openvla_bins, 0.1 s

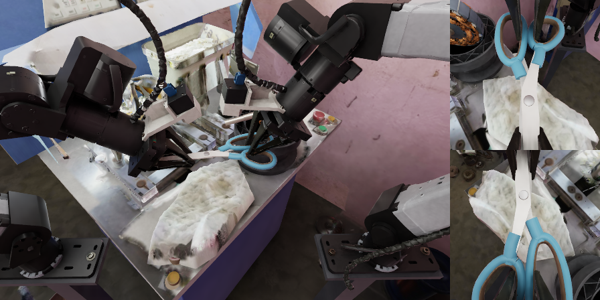R 50 -7 461, -56 65 51, -18 -70 69, 18. L -66 15 454, 76 35 54, 17 70 -69, 15. Camera 506, 1 -70 -71

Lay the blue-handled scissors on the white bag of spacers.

128 128 128 128 128 128 20 128 128 128 128 128 128 15
